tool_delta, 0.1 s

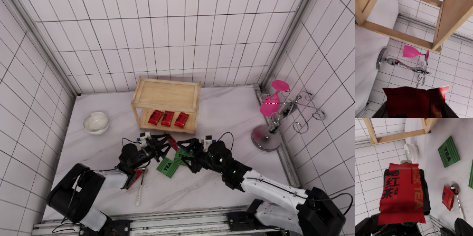R 15 759 349, -82 33 47, 20 93 -31, 91. L -41 773 408, 81 4 59, -16 -95 28, 50. Camera 948, 0 83 56, 100 1 0

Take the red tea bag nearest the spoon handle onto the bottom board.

R500478529507501498501 L501497500501500500486
